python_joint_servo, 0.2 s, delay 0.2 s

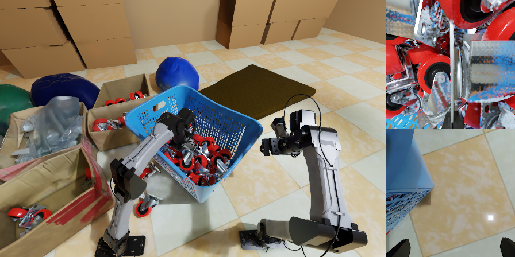R joints -13 78 98 -83 -7 -11, 279 -350 297, 46 2 -89, 1 -100 -2, 92. L joints -37 124 134 -84 -5 86, 382 40 204, 28 -10 -95, -80 52 -29, 3. Camera -90 13 833, 68 -4 -73, -4 -100 1
right.servo_j([-0.221, 1.357, 1.712, -1.457, -0.123, -0.194])
right.gripper.move(0.092)
left.servo_j([-0.645, 2.159, 2.342, -1.459, -0.088, 1.504])
left.gripper.move(0.003)

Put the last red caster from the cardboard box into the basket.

left.servo_j([-0.645, 2.158, 2.343, -1.461, -0.094, 1.505])
left.gripper.move(0.065)
